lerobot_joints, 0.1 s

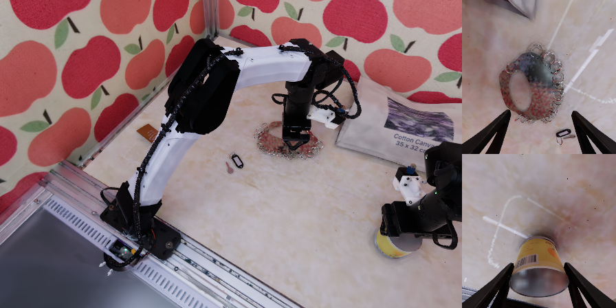R joints 18 96 62 -54 0 -11, 283 -214 60, 3 2 -100, 48 -88 0, 74. L joints -26 129 111 -68 1 38, 408 103 66, 5 -4 -100, -91 -42 -2, 91. Camera -96 -13 696, 47 29 -83, 52 -86 -1
{"right_j1.pos": 17.6, "right_j2.pos": 95.9, "right_j3.pos": 62.5, "right_j4.pos": -53.9, "right_j5.pos": -0.1, "right_j6.pos": -11.1, "right_grip.pos": 80, "left_j1.pos": -25.9, "left_j2.pos": 129.2, "left_j3.pos": 111.1, "left_j4.pos": -68.2, "left_j5.pos": 1.3, "left_j6.pos": 38.4, "left_grip.pos": 99}

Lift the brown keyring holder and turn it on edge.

{"right_j1.pos": 17.5, "right_j2.pos": 96.4, "right_j3.pos": 61.4, "right_j4.pos": -55.9, "right_j5.pos": -0.2, "right_j6.pos": -11.2, "right_grip.pos": 36, "left_j1.pos": -25.9, "left_j2.pos": 130.7, "left_j3.pos": 111.0, "left_j4.pos": -70.4, "left_j5.pos": 0.1, "left_j6.pos": 39.4, "left_grip.pos": 100}
